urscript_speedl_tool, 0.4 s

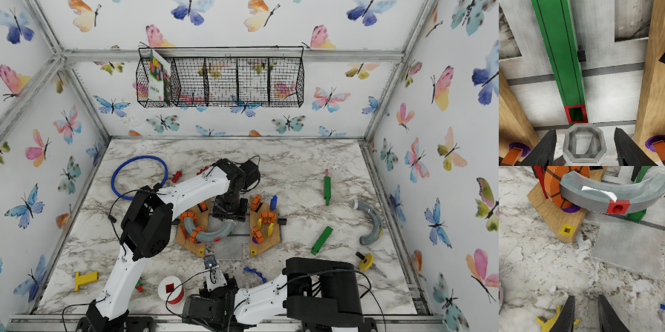R -99 848 261, -25 63 74, 94 -2 34, 25. L -60 823 439, -4 100 -3, 99 3 -15, 58. Camera 883, 0 78 63, 100 0 0

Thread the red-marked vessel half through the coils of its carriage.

speedl(in_tool([0.000, 0.000, 0.000, 0.00, 0.00, 0.00]), a=5) # right
rq_move(185) # right
speedl(in_tool([-0.001, -0.002, 0.000, -0.01, -0.01, -0.01]), a=5) # left
rq_move(214) # left
